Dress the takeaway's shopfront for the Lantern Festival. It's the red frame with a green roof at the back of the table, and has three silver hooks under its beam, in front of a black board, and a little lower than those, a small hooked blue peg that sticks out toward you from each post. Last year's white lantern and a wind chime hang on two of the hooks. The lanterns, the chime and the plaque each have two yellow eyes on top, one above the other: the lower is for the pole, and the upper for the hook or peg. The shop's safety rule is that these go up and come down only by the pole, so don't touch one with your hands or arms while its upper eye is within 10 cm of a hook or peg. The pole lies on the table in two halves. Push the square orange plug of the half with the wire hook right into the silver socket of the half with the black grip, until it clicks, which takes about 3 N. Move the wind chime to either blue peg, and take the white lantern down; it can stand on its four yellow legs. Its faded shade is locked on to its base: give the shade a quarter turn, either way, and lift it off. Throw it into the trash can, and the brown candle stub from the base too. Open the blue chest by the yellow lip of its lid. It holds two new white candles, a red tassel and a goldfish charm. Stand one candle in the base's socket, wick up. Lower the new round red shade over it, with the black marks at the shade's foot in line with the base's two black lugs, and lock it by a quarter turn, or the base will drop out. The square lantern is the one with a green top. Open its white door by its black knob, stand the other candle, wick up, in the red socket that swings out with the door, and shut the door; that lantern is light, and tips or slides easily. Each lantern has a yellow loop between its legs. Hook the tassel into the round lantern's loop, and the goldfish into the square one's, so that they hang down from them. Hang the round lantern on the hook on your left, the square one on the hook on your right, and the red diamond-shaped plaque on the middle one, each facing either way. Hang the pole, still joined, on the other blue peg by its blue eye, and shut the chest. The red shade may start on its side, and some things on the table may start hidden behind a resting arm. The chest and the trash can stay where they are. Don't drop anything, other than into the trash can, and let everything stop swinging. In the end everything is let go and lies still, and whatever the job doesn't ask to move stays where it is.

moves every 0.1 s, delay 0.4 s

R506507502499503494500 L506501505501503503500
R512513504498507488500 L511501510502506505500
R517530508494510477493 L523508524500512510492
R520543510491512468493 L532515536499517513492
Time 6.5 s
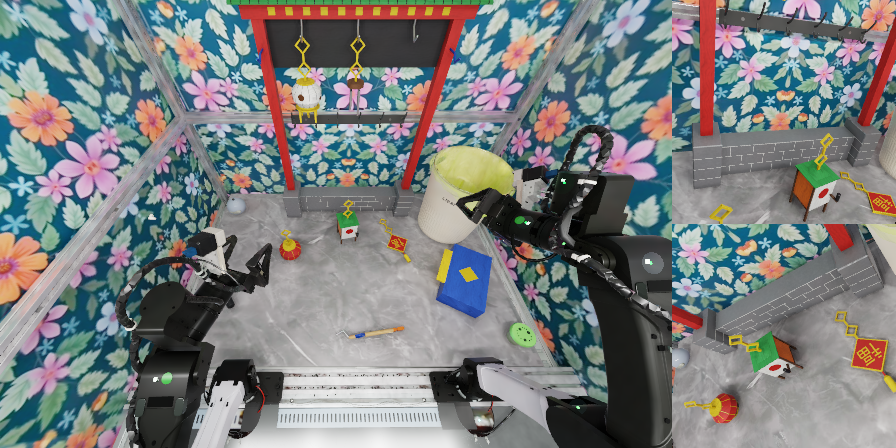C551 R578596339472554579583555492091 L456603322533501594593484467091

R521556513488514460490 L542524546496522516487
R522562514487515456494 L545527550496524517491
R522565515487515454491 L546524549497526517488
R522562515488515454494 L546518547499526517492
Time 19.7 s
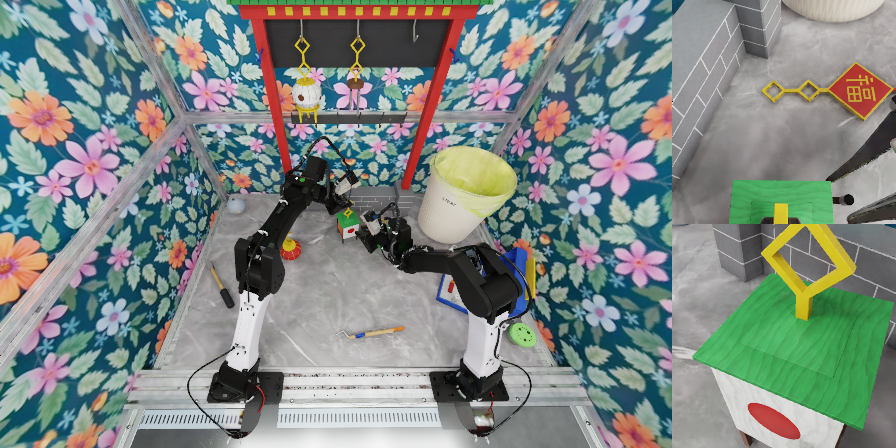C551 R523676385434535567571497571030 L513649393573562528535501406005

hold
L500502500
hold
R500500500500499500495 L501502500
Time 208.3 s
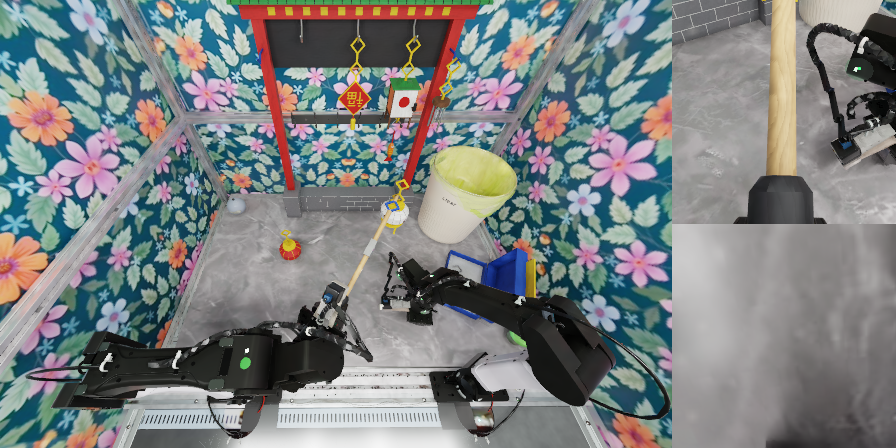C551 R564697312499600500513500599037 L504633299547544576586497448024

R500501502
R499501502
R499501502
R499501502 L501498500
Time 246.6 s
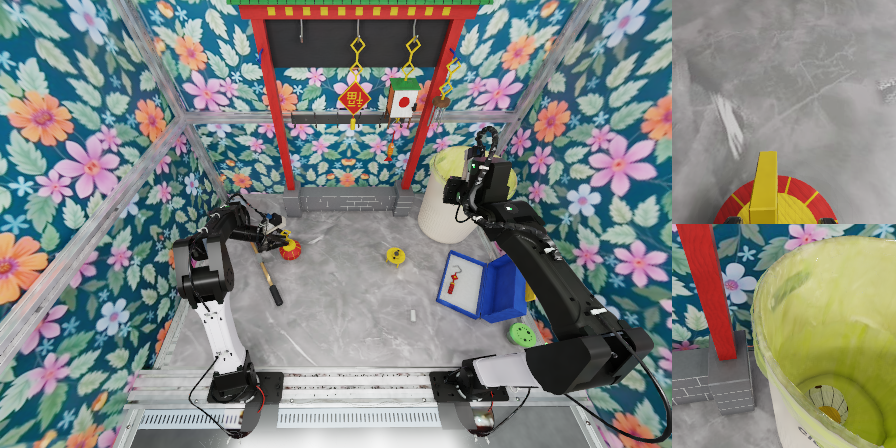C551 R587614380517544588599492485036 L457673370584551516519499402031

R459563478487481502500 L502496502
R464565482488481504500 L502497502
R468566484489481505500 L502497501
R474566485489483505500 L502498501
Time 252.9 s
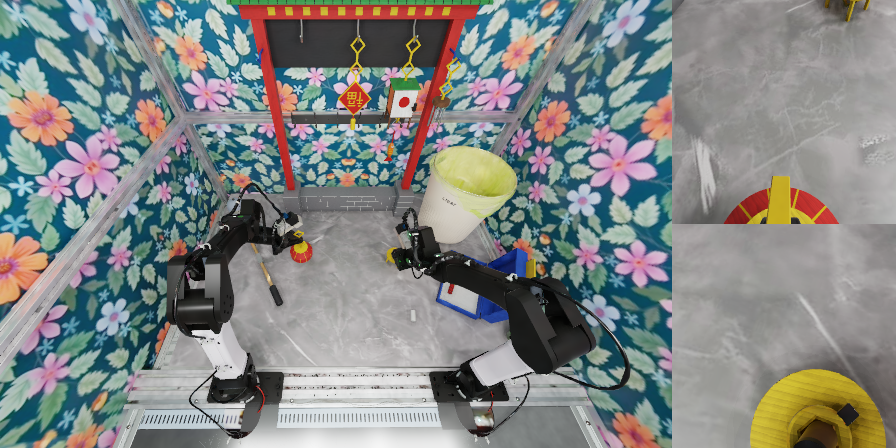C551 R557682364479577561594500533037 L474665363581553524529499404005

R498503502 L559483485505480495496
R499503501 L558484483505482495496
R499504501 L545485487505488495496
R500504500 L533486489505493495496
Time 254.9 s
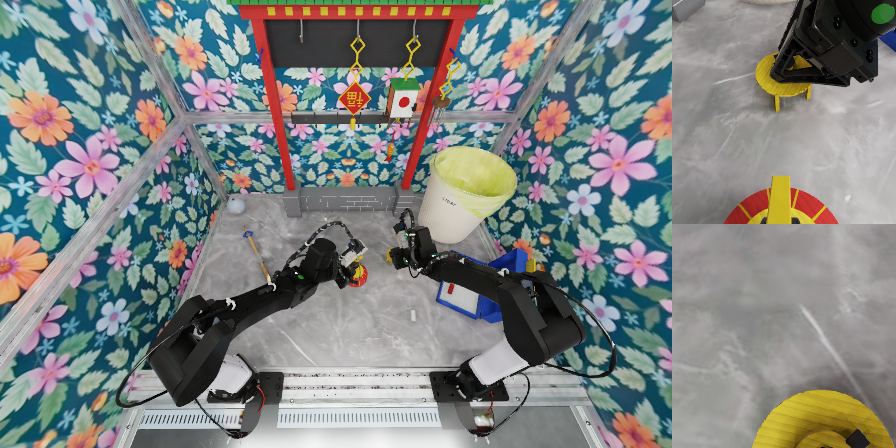C551 R556684366479576562594499533037 L519663341574550545552501415005

hold
hold
R501501499499500500495
R501501499499500500495
R501501499499500500492
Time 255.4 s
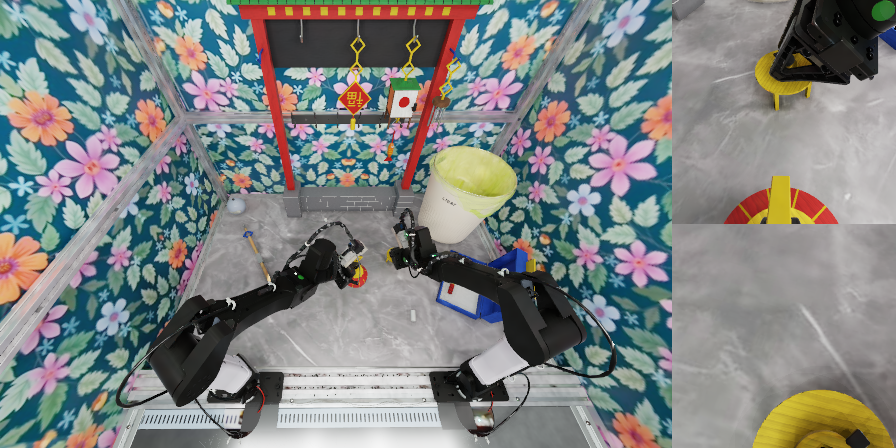C551 R556684366479576562594499533037 L519664341574550545552500415005

R500501499499500500492
R500501499499500500492
R500501499499500500492
R500501499499500500494
hold
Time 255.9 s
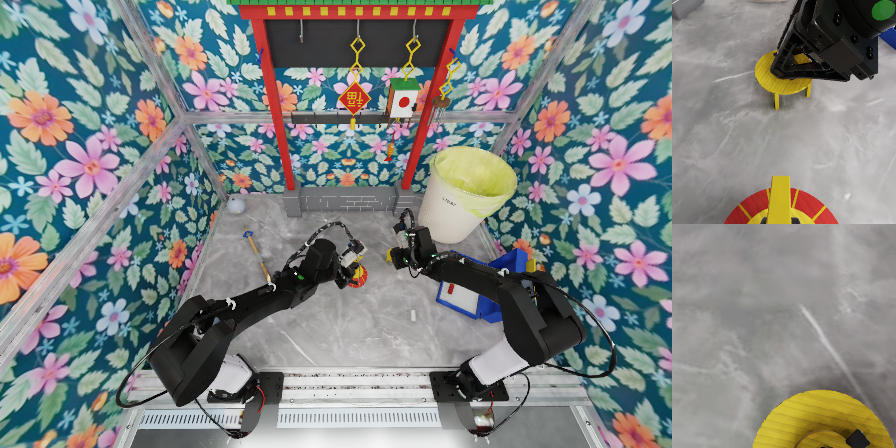C551 R556684366479576562594499533029 L519664341574550545552500415005

hold
hold
hold
R501500500500500500495
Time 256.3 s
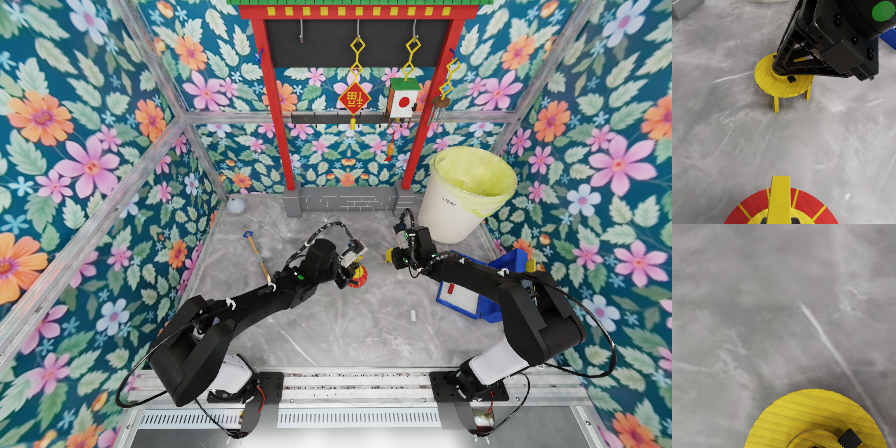C551 R556684366479576562594499533019 L519663341574550545552500415005

R501500500500500500495
R500500500500500500495
R500500500500500500506
hold
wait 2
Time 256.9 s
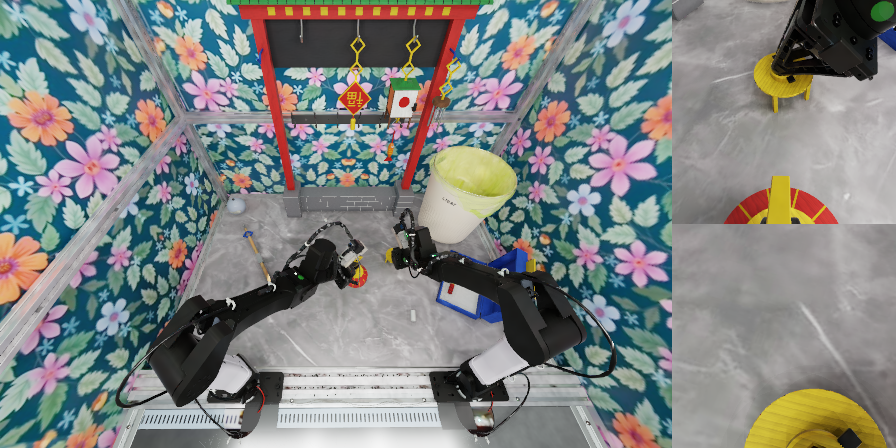C551 R556684366479576562594499533018 L519664341574550545552500414005

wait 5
R500497500
R500493500501500500500
R500489500502500501500
R500485500504500501500
R500482500505500502500
R500478500506499502500
R500480501506500502500
R499483501505499502500
R499487500504499501500
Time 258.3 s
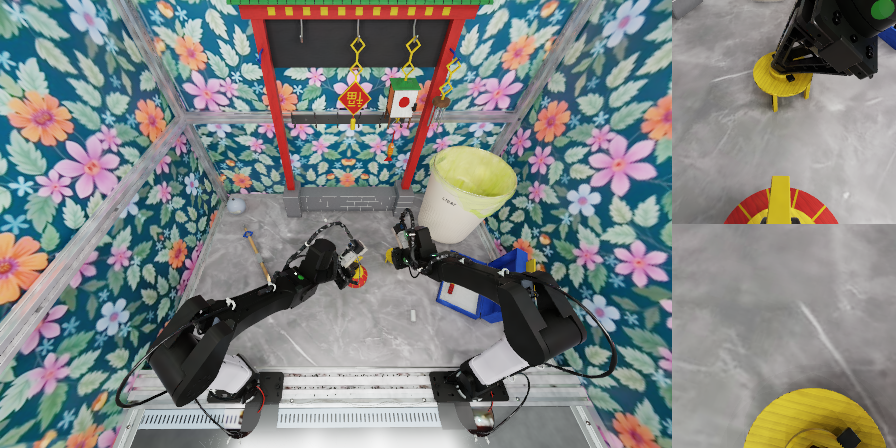C551 R557684366479576562594499533017 L519664341574550545552500414005

R500489500503499501500
R499489501504499501500
R499488501504499501500
R498489501504499501500
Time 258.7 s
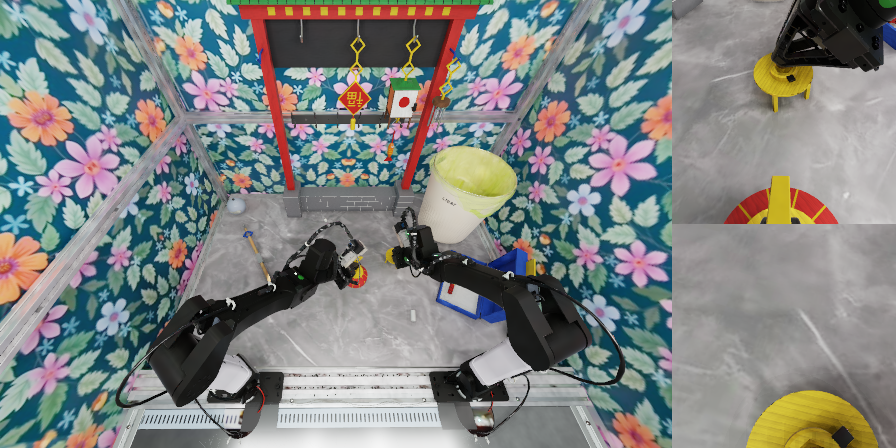C551 R556682366479575563594499533017 L519664341574550545552500414005

R499492501503500501500
R499497501
hold
hold
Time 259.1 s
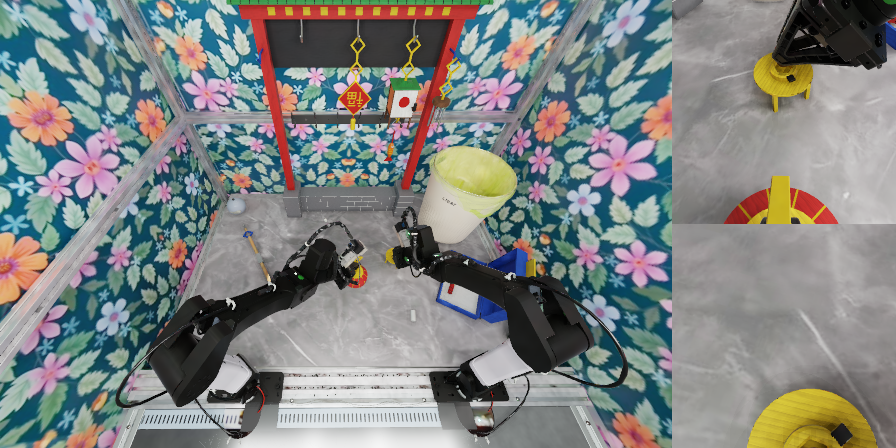C551 R556680365479574564594499533017 L519664341574550545552500414005

R500500502
hold
hold
hold
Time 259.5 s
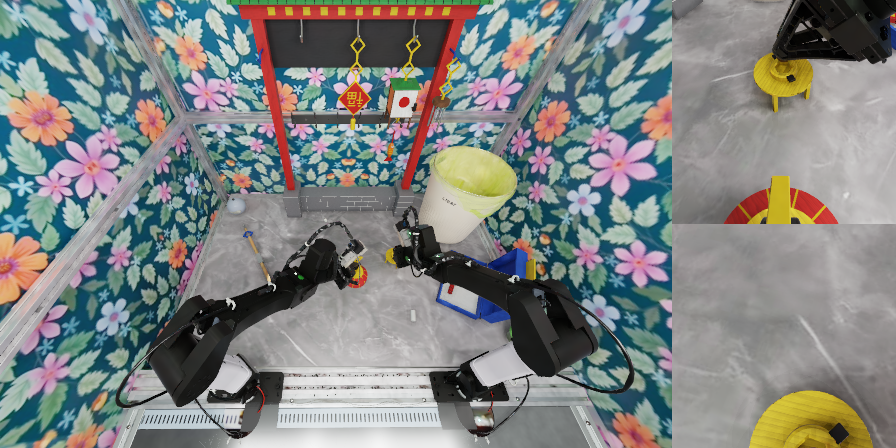C551 R556679365478573565594499533017 L519664341574550545552500414005

hold
hold
R501495499501500500500
R502489497
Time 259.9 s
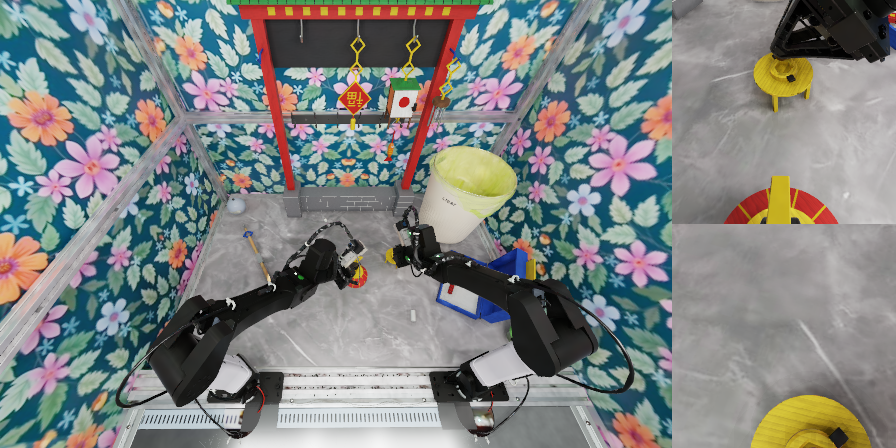C551 R556678366478572565594499533017 L519664341574550545552500414005

R509473496503501500500
R516457495504503499500
R523442496505504497500
R529432498504506496500
R532427501505507495500
R533428499504507495500
R533432499503507494500
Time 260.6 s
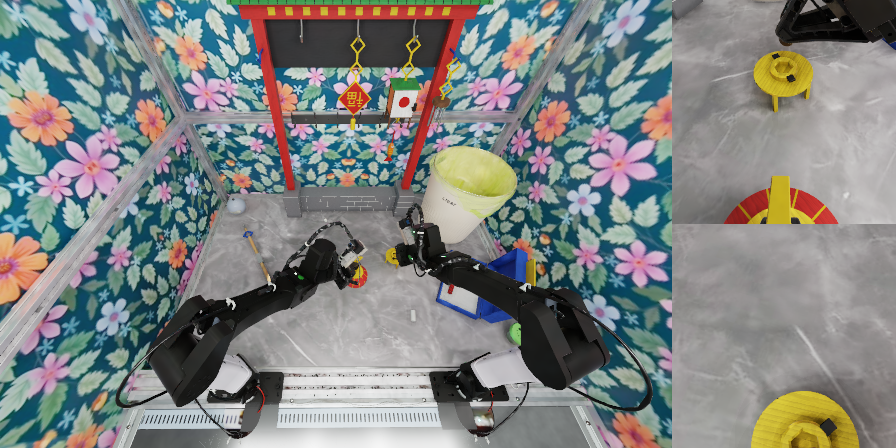C551 R558671365478570568595499532017 L519664341574550545552500414005

R533433499502507495500
R534434505503506496506
R535434509505505497500
R538441522506504499500
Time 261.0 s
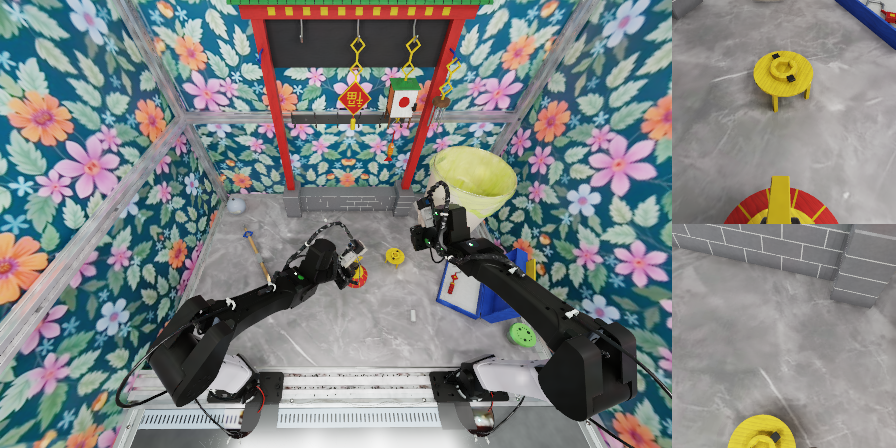C551 R566647367483563576597495526017 L519664341574550545552500414005

R537451533506503500500
R537471547504501502500
R537483554504499504500
R536495559504498506500
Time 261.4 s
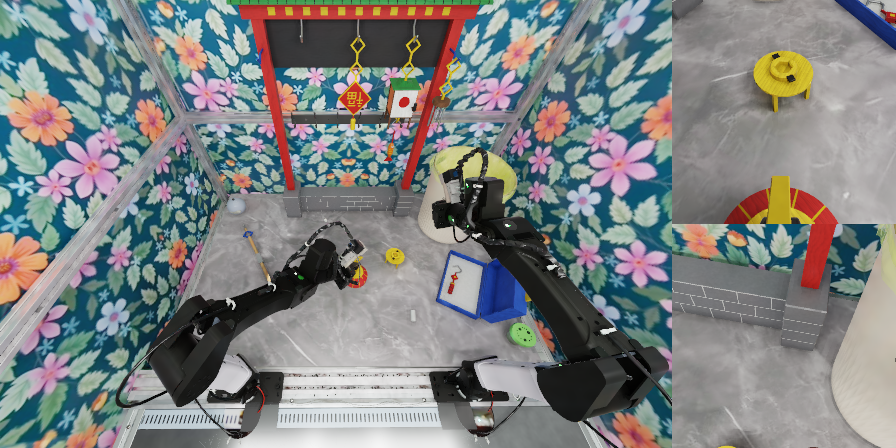C551 R577621371491554584598490517016 L519664341574550545552500414005

R534500561505497506500
R531501561506497506500
R530500560506497506500
R525497547506498504500
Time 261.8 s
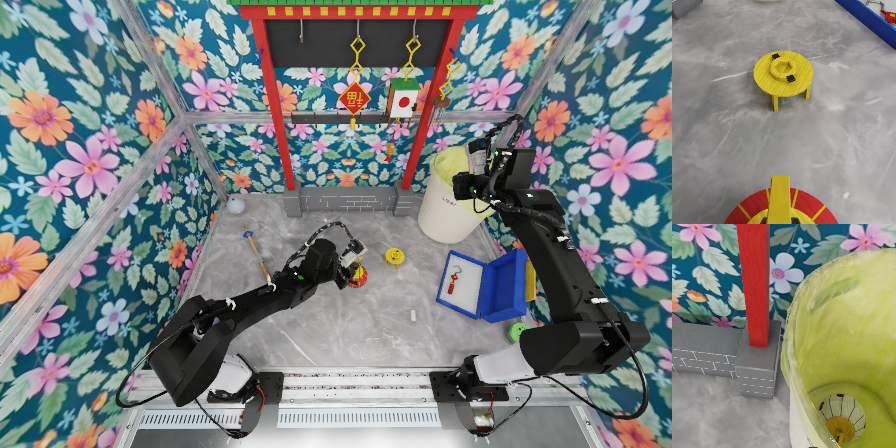C551 R592611387495548587599492510016 L519664341574550545552500414005

R520496535505499503500
R509495518504499502500
R502492509503498501500
R500493504502499501500
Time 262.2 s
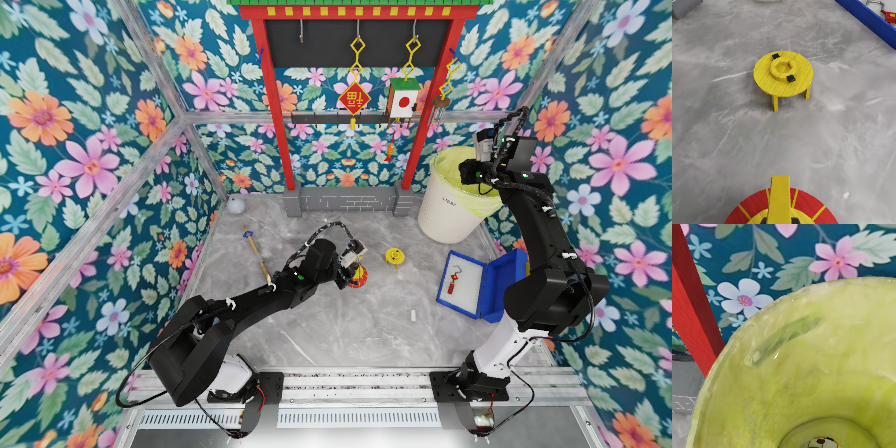C551 R604614406493546588600497510016 L519664341574550545552500414005

R501493504
R502496504
R502498504
R502501503
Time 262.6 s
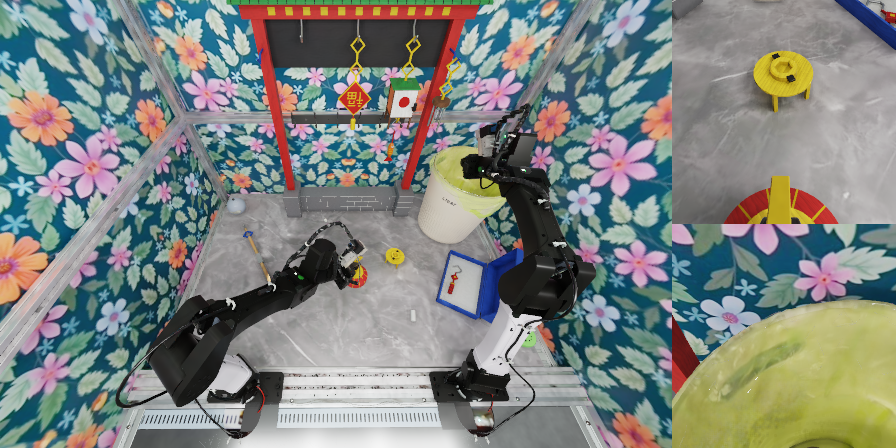C551 R607615412492544589599498510016 L519664341574550545552500414005

R502503502
R502503501
hold
hold
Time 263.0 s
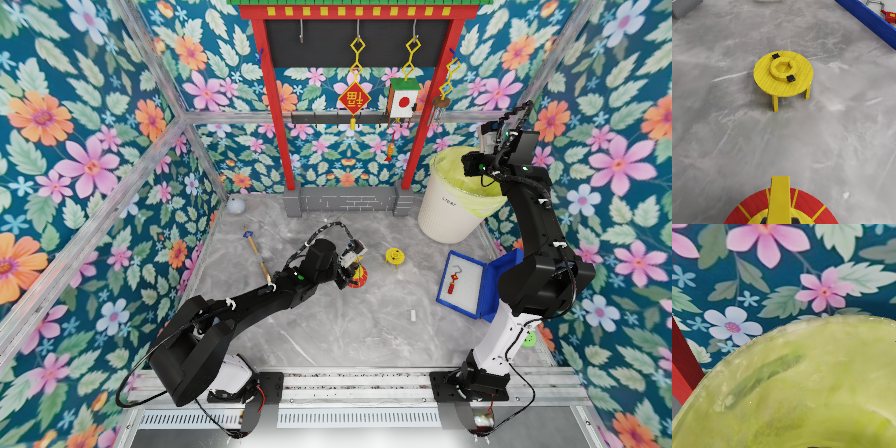C551 R607613412491542590599498510016 L519664341574550545552500414005

hold
hold
hold
hold
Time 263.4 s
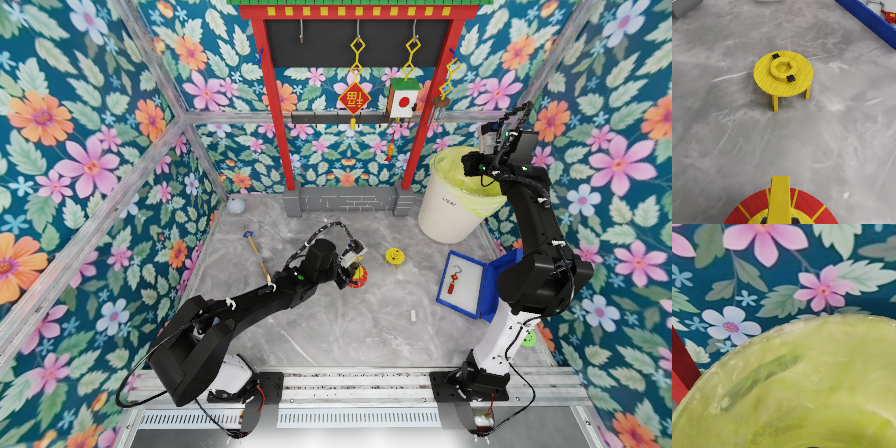C551 R607613413491542590599499510016 L519664341574550545552500414005

hold
hold
R500499500501500500521
R500499500501500500521
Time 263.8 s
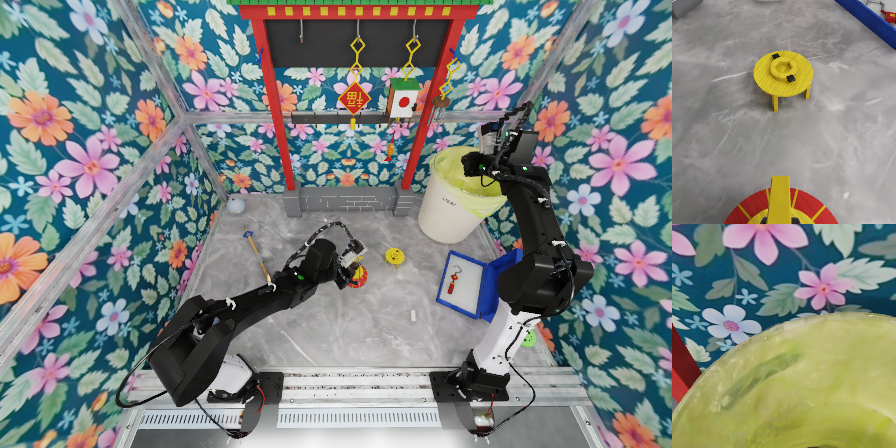C551 R607614413491543590599499510016 L519664341574550545552500414005

R500499500501500500514
hold
hold
hold
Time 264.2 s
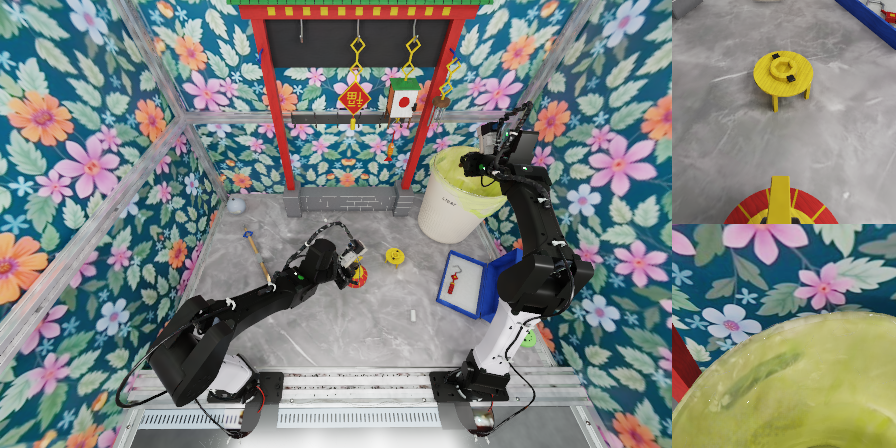C551 R607614413491543590599499510030 L519664341574550545552500414005

hold
hold
hold
R500498499
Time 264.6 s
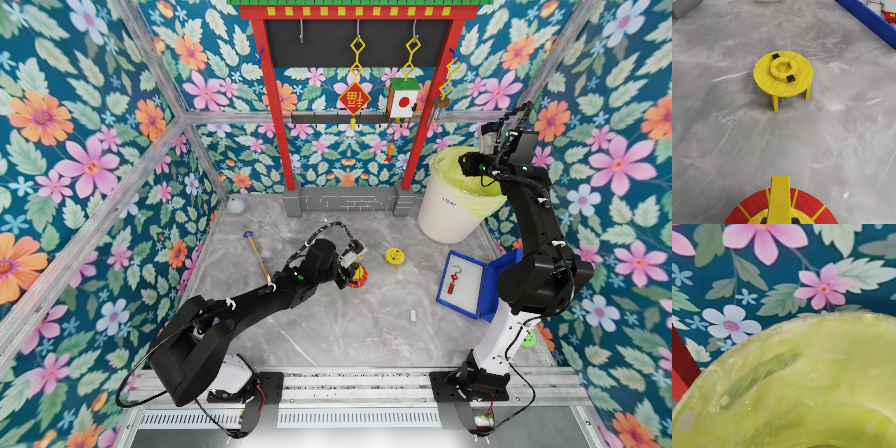C551 R607614413491543590599499510037 L519664341574550545552500414005

R499498498
R500498498
R499497498
R499494498
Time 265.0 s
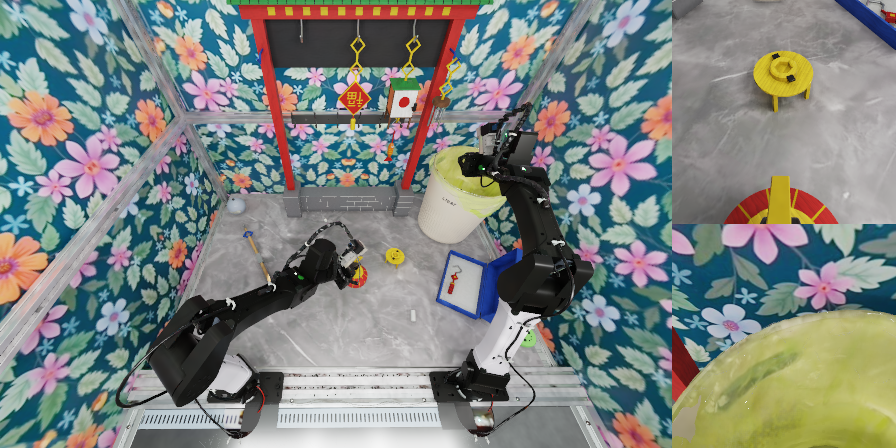C551 R607614413491543590599499510037 L519664341574550545552500414005

R499493498
R499494498
R499494498
R500495498
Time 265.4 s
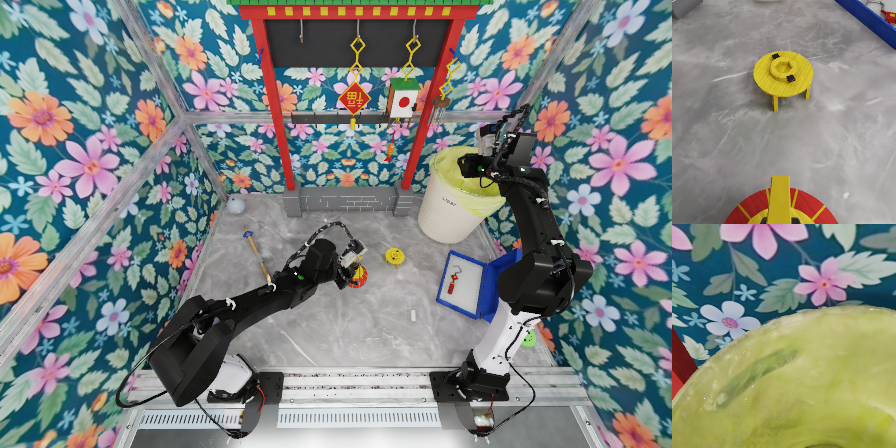C551 R607615413491543590599499510037 L519664341574550545552500414005

R500497499
hold
hold
hold
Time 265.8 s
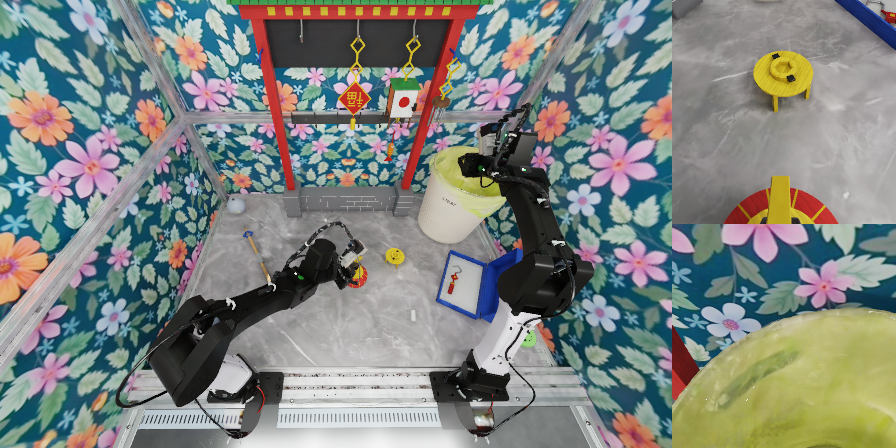C551 R607614413491543590599499510037 L519664341574550545552500414005

R502501492498500500500
R503500483497501500500
R496504460490504498500
R488508441484506497500
R479511427479508495500
R474515421476509493500
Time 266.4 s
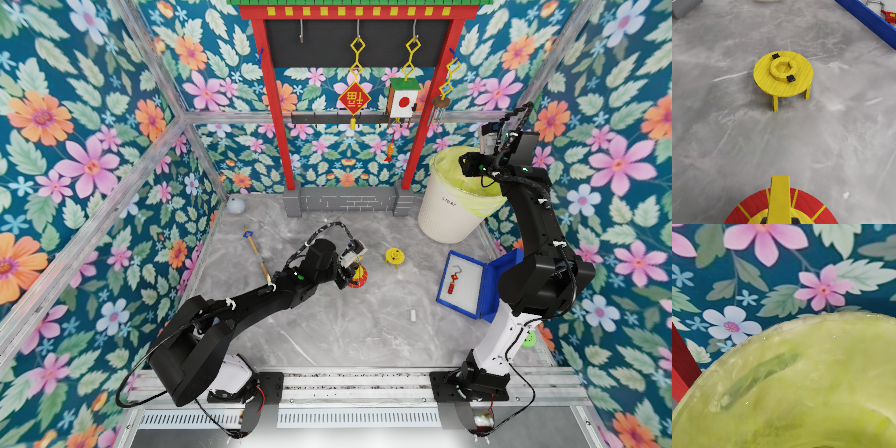C551 R607613412491542590599499510037 L519664341574550545552500414005

R470525421473509494500
R474536421470511495500
R477548425467511496495
R478555426465511497495
